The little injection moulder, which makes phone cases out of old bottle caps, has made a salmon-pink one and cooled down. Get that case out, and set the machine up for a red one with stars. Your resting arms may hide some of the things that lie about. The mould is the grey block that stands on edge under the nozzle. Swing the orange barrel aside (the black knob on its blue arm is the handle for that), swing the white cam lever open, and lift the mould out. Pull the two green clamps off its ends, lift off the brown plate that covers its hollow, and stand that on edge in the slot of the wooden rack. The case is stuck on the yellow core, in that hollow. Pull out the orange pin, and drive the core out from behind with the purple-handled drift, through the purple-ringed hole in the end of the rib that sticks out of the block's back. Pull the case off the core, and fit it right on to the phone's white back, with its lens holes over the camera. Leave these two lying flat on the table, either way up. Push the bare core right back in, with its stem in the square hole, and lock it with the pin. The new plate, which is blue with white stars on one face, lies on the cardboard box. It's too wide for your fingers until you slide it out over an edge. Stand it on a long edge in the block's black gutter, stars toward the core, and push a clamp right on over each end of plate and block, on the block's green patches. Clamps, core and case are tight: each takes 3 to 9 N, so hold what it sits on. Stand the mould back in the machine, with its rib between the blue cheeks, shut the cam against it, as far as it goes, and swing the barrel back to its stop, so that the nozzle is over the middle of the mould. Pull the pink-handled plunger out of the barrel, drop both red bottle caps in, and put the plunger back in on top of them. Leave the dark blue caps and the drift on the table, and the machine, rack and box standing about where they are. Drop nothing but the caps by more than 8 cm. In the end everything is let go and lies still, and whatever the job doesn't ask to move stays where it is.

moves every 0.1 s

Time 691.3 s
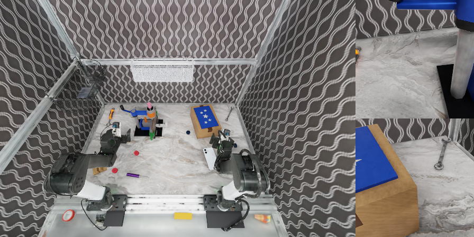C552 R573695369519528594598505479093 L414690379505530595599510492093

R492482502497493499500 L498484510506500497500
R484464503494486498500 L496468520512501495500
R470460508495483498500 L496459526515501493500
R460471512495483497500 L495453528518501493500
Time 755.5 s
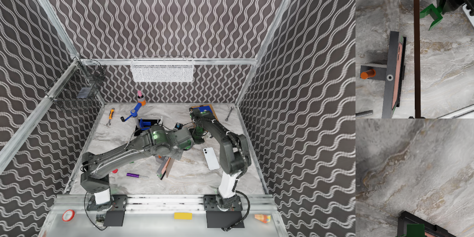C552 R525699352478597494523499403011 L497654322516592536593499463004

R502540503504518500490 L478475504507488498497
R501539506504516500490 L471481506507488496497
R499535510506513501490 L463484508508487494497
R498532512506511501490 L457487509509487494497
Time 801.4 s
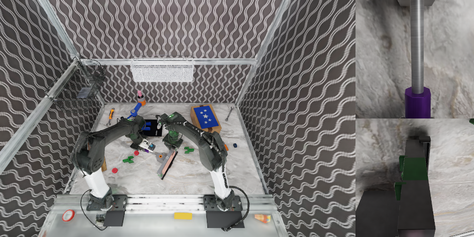C552 R493697342489597480588500452018 L450710348522597486453498412017

L500497501
L500497500
L500497500
L500498500
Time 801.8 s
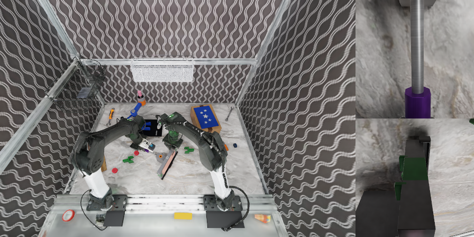C552 R493697342489597480588500452018 L450709348522597487453499412017

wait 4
L500499499
L500500499
L500500499
L500499500
L500500499
L502499499
L504499498
L505499497
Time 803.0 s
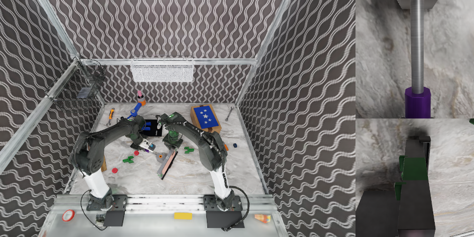C552 R493697342489597480588500452018 L451709348522597487452499412017

L505499497
L504499498
L504500498
L503500498
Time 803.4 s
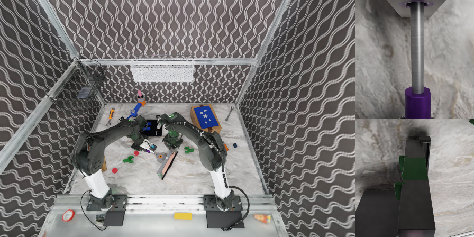C552 R493697342489597480588500452018 L452709347522597487451499413017

L502500499
hold
hold
hold
R495501504501500502490 L508498497500500497490
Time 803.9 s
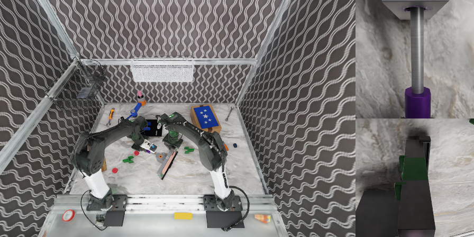C552 R493697342489597480588500452018 L453709346522597487452499412017

R490503508503499504490 L517496492498500494490
R486504510504499505490 L523495488497501493490
R483504513506499506490 L528494485496501491490
R483504513506500506490 L531494485497501491490
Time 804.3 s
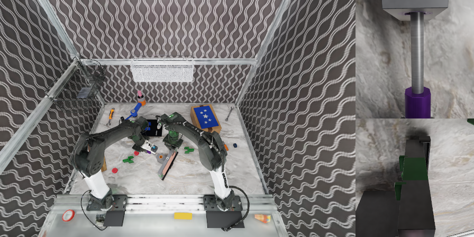C552 R493698341490597479588499453018 L454709345520597487452498412017

R483504513506500507490 L534495484497501491490
R481504515506500507490 L536495485497502490490
R480505516507501508490 L539495485496502490490
R478505517507501508490 L542496484496502489490
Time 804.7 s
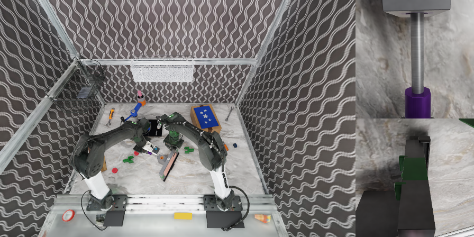C552 R495697340492597477589496454018 L455708343517598489453498412017

R477505518508502509490 L544496483496503488490
R476505519508502509490 L542496484496503487490
R474506520509502510490 L540496485495503486490
R473506521509503510490 L538497486494503485490
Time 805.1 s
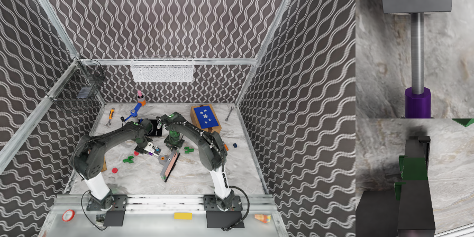C552 R496697339494597476589495455018 L456708342514598490454498411017

R472506521509503511490 L538497487494503485490
R472506521509503511490 L538497487495504485490
R472506521509503511490 L538497487495504485490
R476505518508503509490 L533498490495503486490
R479504516507503508490 L529499492496503487490
R481504515506503507490 L526499493496503488490
R483503513505504506490 L524500494497503489490
R485503512505504506490 L522500496497502490490
R487502510504504505490 L519501497497502490490
R489501508503504504490 L517501499498502491490
R490501507503504504490 L515501500498501492490
R490501507503504504490 L515502499498501492490
R490501507503504504490 L516501499498501492490
R490501507503504504490 L516501499498501492490
R490501507503504504490 L516501499498502492490
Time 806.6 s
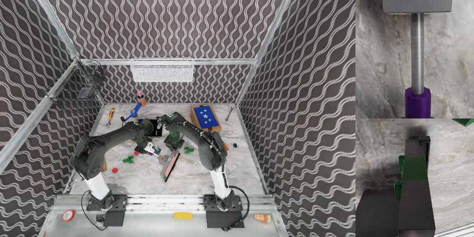C552 R496697339494597476589495455018 L456708342514598490454498411017

R490501507503503504490 L516502499498502492490
R490501508503503504490 L516502499498502492490
R490501508504502504490 L516501499498502492490
R490501508504502504490 L516501499498502492490
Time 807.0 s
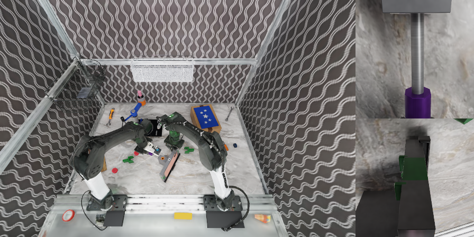C552 R496697339494597475588494453018 L456708342514598490454498411017

R490501508504501504490 L516502499498501492490
R491501508504501504490 L516502499498501492490
R489503511506501507490 L518500497496502489490
R486506513508501510490 L519498494495503487490
R486508514509501513490 L520497492494503485490
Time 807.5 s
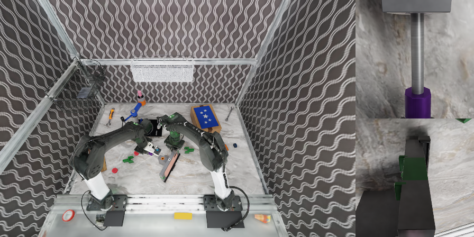C552 R496697339492597476588496452018 L456708342515598490454498411017

R484510516510501514490 L522496491493503484490
R481508519510501514490 L527494489493504483490
R478505522511500513490 L531493487493505483490
R474503524511500512490 L534492485493505482490
